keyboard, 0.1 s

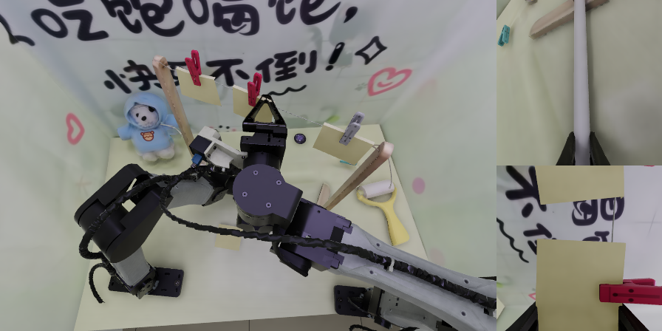R 29 334 246, 9 1 100, -2 -100 1, 68. L 52 733 235, 76 65 4, -36 47 -81, 14. Camera 754, 0 91 41, 100 0 0

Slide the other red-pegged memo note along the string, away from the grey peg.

R> d1 f1 s1 x11 L> x14
